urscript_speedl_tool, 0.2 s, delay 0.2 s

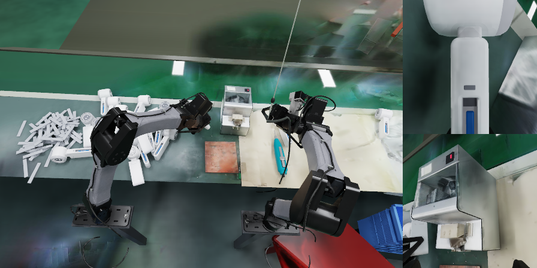R 289 660 524, -37 55 74, 79 61 -6, 76. L 28 778 571, 30 80 52, 73 -54 41, 21. Camera 851, 2 84 55, 100 -2 0

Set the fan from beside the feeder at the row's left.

speedl(in_tool([-0.041, -0.051, 0.013, 0.28, -0.01, 0.28]), a=5) # right
rq_move(44) # right
speedl(in_tool([-0.040, 0.059, -0.043, -0.52, -0.18, -0.11]), a=5) # left
rq_move(255) # left
